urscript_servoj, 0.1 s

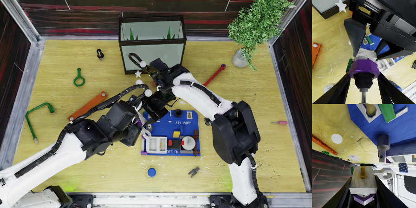R joints 35 125 102 -63 -45 76, 288 42 109, -36 61 -71, -69 -69 -24, 48. L joints -46 79 55 -36 -6 -15, 249 72 132, 42 -29 -86, -50 -87 5, 56. Camera 4 -5 857, 42 -1 -91, 0 -100 1
servoj([0.6054, 2.1866, 1.7881, -1.0923, -0.7866, 1.3246]) # right
rq_move(120) # right
servoj([-0.8111, 1.3724, 0.9572, -0.6219, -0.1009, -0.2630]) # left
rq_move(96) # left

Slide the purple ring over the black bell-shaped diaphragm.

servoj([0.6054, 2.1866, 1.7881, -1.0923, -0.7876, 1.3246]) # right
rq_move(155) # right
servoj([-0.8075, 1.3832, 0.9616, -0.6148, -0.1004, -0.2603]) # left
rq_move(129) # left
